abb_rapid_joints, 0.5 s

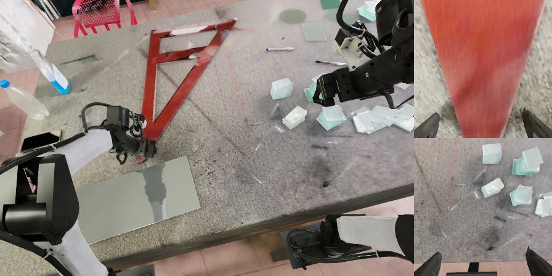R joints -13 78 99 -84 -5 -10, 277 -346 307, 46 -1 -89, -2 -100 0, 92. L joints -11 117 76 -30 4 10, 435 203 15, 32 -13 -94, -37 -93 0, 91. Camera -9 -13 700, 53 -4 -85, -21 -97 -9
T_ROB_R: MoveAbsJ [-12.9,77.9,98.8,-84.2,-4.8,-10.5], vmax, fine, tool0;
T_ROB_R: g_MoveTo 91.8;
T_ROB_L: MoveAbsJ [-11.3,116.9,76.3,-30.3,4.2,10.0], vmax, fine, tool0;
T_ROB_L: g_MoveTo 90.9;

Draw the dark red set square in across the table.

T_ROB_L: MoveAbsJ [-11.3,117.0,76.3,-29.7,4.3,10.0], vmax, fine, tool0;
T_ROB_L: g_MoveTo 51.2;
